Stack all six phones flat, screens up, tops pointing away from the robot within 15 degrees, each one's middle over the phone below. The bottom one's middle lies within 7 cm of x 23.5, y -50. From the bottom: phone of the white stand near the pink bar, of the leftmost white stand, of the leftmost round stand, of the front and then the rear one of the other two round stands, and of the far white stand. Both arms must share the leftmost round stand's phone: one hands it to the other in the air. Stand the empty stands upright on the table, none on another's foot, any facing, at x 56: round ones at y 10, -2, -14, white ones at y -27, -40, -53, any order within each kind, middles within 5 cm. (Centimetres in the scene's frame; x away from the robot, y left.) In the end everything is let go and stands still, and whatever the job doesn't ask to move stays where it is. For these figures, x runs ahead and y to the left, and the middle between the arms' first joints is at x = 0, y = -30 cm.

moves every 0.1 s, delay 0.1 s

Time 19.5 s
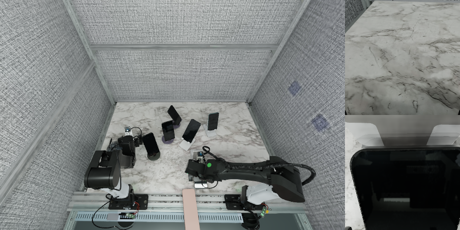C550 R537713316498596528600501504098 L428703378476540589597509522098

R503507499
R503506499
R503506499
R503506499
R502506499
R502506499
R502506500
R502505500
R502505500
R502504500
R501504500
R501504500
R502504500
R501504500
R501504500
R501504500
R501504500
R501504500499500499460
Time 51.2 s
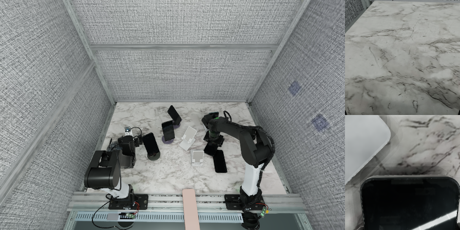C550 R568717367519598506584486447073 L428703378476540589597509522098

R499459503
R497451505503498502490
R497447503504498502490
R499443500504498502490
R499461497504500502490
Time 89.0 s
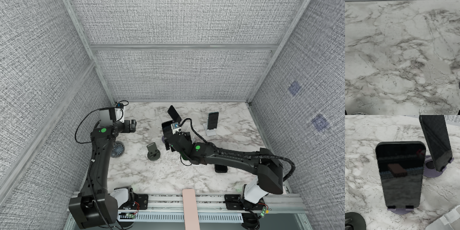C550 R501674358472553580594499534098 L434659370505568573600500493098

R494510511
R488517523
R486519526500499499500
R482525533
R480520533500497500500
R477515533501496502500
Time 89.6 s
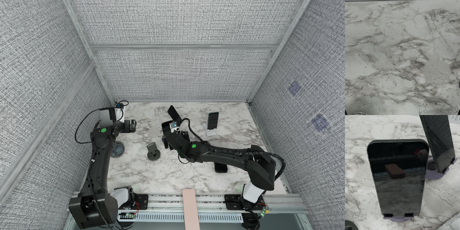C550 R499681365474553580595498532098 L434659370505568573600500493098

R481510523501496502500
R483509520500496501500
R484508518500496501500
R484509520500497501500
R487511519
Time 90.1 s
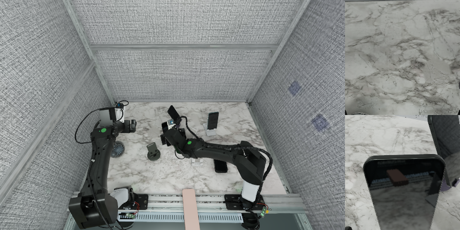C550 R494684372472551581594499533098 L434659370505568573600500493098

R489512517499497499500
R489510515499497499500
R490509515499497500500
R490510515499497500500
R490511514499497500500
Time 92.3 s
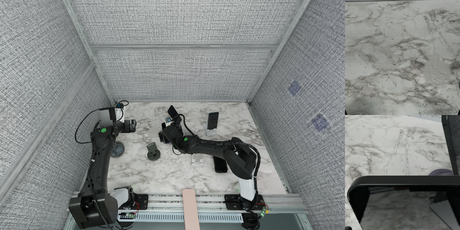C550 R491688378470552580593498536098 L434659370505568573600500493098

R499499501
hold
R499499501500500501460
R499499501500500501460
R499499501500500500460
R499499500500500500460
R500499501500500500460
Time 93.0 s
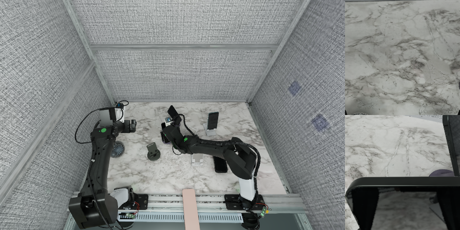C550 R491688378470552580593499536073 L434659370505568573600500493098

R500499501500500500460
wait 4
R499479503501501502490
R498459505503501504490
R500445505502502505490
R504437502501503506490
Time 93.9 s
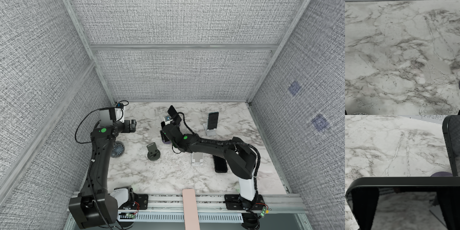C550 R490683380470552580593499536073 L434659370505568573600500493098

R526447490492505503490
R548457478484506501490
R564467470478508499490
R570474466475509498490
R568482463473508497490
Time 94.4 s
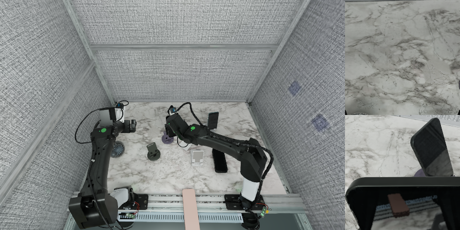C550 R504670376476566572596504529073 L434659370505568573600500493098

R567491459471507495490
R567495456469507494490
R568496454469507494490
R547501465477504495490
R526507475486500496490
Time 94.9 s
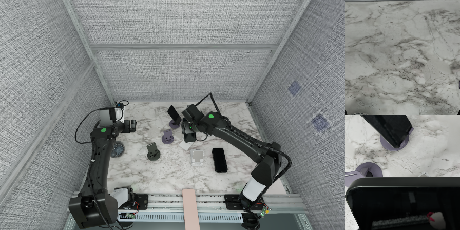C550 R528669366487588546598505517073 L434659370505568573600500493098

R509506483492498497490
R503503487496498499490
R503502489497499499490
R503501490
R503501491
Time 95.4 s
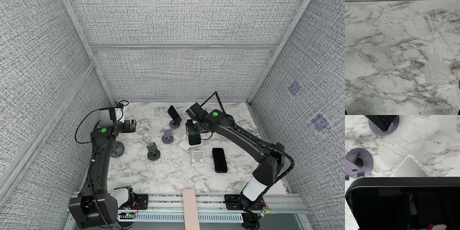C550 R529670365487589543598506517073 L434659370505568573600500493098

R504501491
R504501491
R504501491
R504501491
R504501491
R503501492
R503500493
R502500494
R502499495
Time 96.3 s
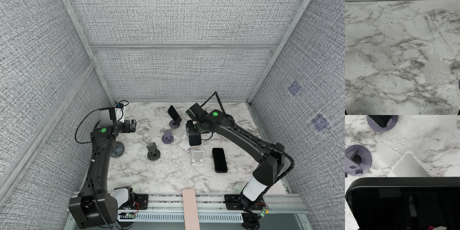C550 R529670363488590541598505517073 L434659370505568573600500493098

R501499495
R501499495
R501499495
R501499495
R501499495
R501498496
R501497498
R501498499
hold
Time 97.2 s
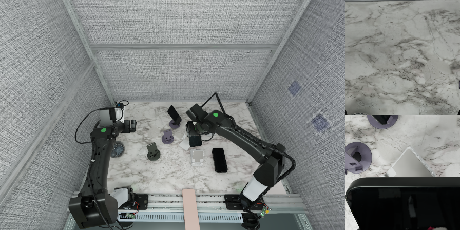C550 R529670362488590541598505518073 L434659370505568573600500493098

hold
R522504486491502498490
R543508472481503496490
R558515464474505494490
R565521463471507494490
R561532461469506494490
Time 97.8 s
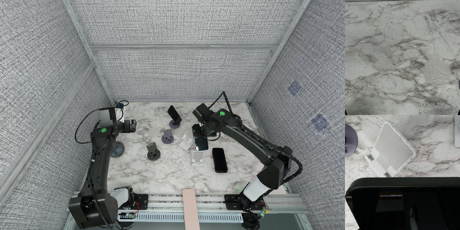C550 R545673354493597522599505509073 L434659370505568573600500493098

R556540458468504494490
R549545463471503496490
R544547468474503498490
R541551471475503499490
R539556472475503498490
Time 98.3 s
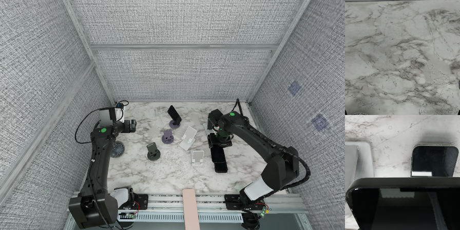C550 R566691342499600490600500499073 L434659370505568573600500493098

R527555478480501499490
R517555482484500500490
R508547489489499500490
R504539493493499499490
R502529496495500499490
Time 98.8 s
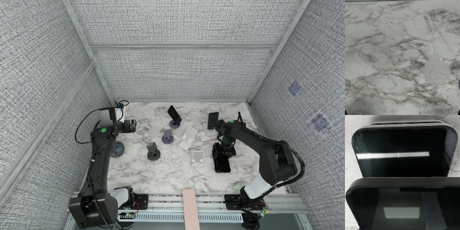C550 R571707337501598479600499498073 L434659370505568573600500493098

R503523495495500499490
R504516492494500499490
R504512491493500498490
R504506497496500498490
R504502505499499498490
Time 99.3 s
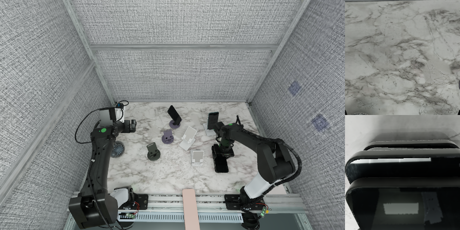C550 R571711339499598483600500498073 L434659370505568573600500493098

R505502503
R504502502497500499490
R504502500496499499490
R504502499496499499490
R504502499496500498490
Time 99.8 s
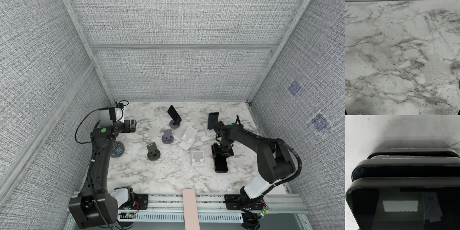C550 R571711340499599484600500498073 L434659370505568573600500493098

R504502498496500498490
R504502498496500498490
R504502499496500498490
R504502498496500498490
R504502498496500498490
R504502498496500498490
R504502498496500498490
R504502498496500498490
R504502498496500499490
R504502497496500499490
R504502496496500499490
R503502495496500499490
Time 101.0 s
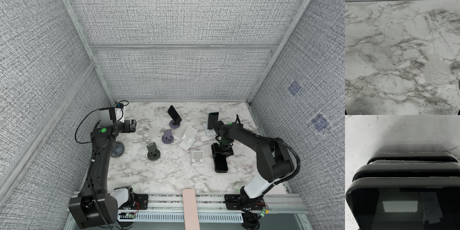C550 R571711341500599483600500498073 L434659370505568573600500493098

R503502495496500499490
R503502495497500499490
R503502495497500499490
R503502495497500499527
R503502495497500499527
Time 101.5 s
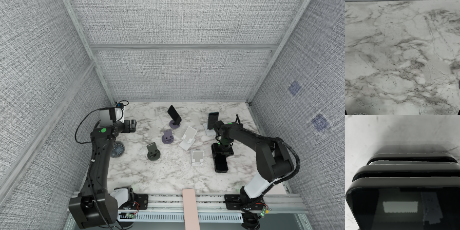C550 R571711341500599483600500498086 L434659370505568573600500493098

R503502495497500499524
R503502495497500499500
R503502496
R502501497
R501500498
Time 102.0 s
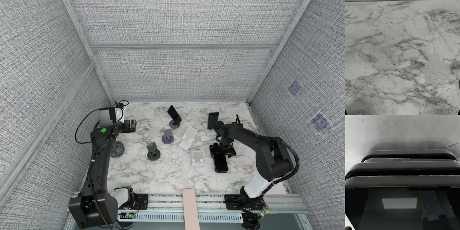C550 R572712340500598481600499498098 L434659370505568573600500493098

hold
R501483494498500500500
R502466489496499500500
R492453498500495504500
R481447507505491509500
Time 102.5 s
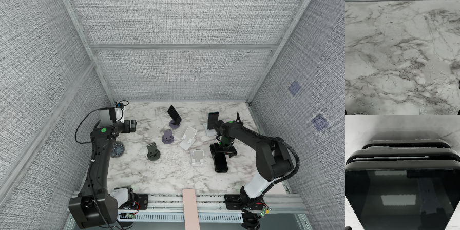C550 R572705340501598479600499499098 L434659370505568573600500493098

R474454517509487512500
R470463523510484513500
R466468528513481514500
R462469534516480515500
R461472536517480515500
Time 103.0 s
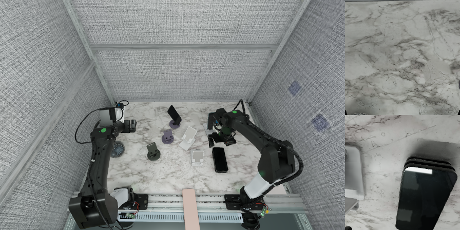C550 R564690352491599495598510517098 L434659370505568573600500493098

R461474538518480516500
R460475538519480516500
R459474539519479517500
R459475541520479517500
R460475543521480518500
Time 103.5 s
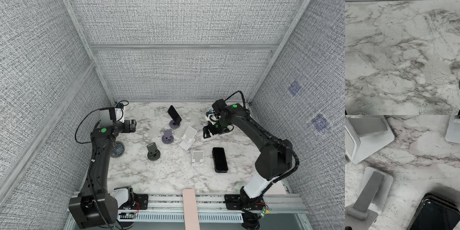C550 R554681365476597510590518540098 L434659370505568573600500493098

R460477543522480518500
R460477543522479518500
R458477544523479518500
R457477544524478519500
R458478544524479519500
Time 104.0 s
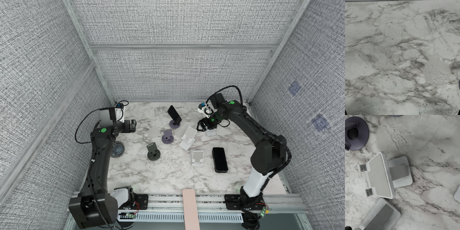C550 R541678380457588521573521565098 L434659370505568573600500493098

R459477544525478520500
R459478545525479520500
R460479544526478520500
R459480543526478520500
R460480541526478520500
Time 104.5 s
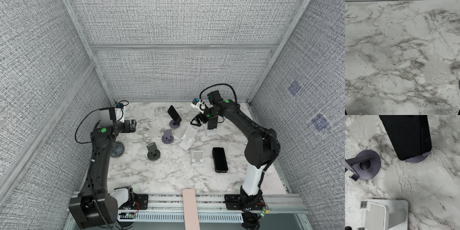C550 R532679392440576525556517581098 L434659370505568573600500493098

R460481541527478520500
R461481539527478520500
R470479528522483516500
R479477517517488513500
R489477508512494507500
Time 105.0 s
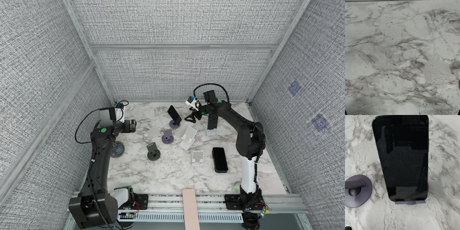C550 R522682404425562525537508592098 L434659370505568573600500493098

R495479506509499504500
R496481505507500503500
R496481505507500503500
R496481505507500503500
R496481505507499503500
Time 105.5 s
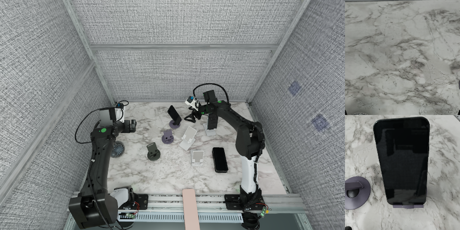C550 R522682404426562526537507592098 L434659370505568573600500493098

R495481504507499504500
R495481504507499504500
R495481504507499504500
R495481504507499504500
R495481504507499504500
R495481504507499504500
R496481504506499504500
R496483502505499503500
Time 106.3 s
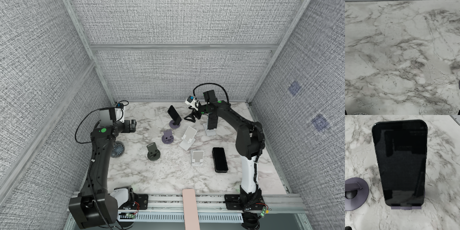C550 R522681405425560527537504593098 L434659370505568573600500493098

R497485500504499503500
R497486500503499502500
R497486499503499502500
R497486499502499502500
R497487499502499502500
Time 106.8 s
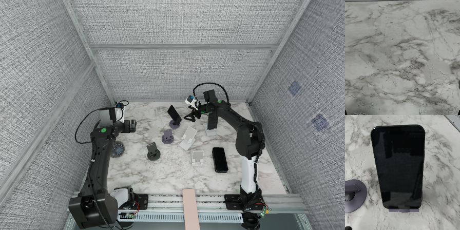C550 R522680406425560528537503593098 L434659370505568573600500493098

R497487499502499502500
R497487499502499502500
R497487499502499502500
R497486499502499502500
R498487499502499502500
R498489498
R498491497
R498492497
R498492497
R498492497
R498493497
R498492497
R498493498
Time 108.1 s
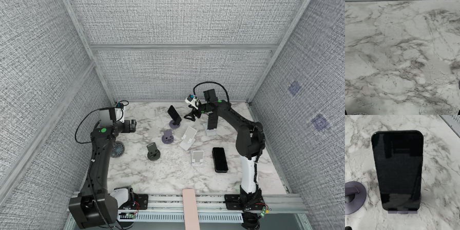C550 R522678406425559529537502593098 L434659370505568573600500493098

R498495498
R498496498
R498496498
R498496498
R498496498
R498496498
R499497499
R500497499
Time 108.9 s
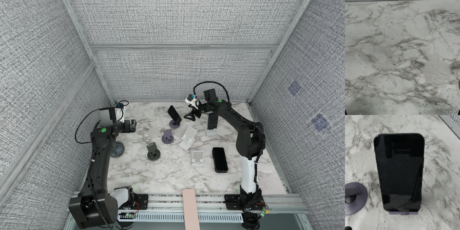C550 R521677406424558528537502593098 L434659370505568573600500493098

hold
hold
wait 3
R487508503
R474515506501500501500
R473518509
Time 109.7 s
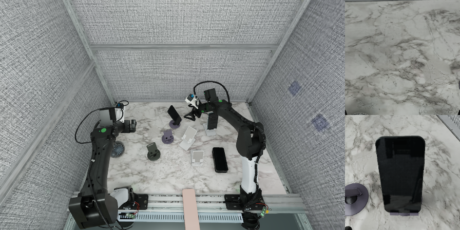C550 R520676406423557529536502593098 L434659370505568573600500493098

R466528511
R468537515499502499500
R471542518498503498500
R482537516498503498500
R485532515499504498500
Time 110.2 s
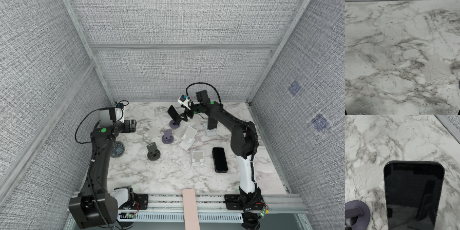C550 R507681407421554527533502594098 L434659370505568573600500493098

R487528515499504498500
R486527515500504498500
R486529513499503497500
R488532511498503497500
R490531511498503497500
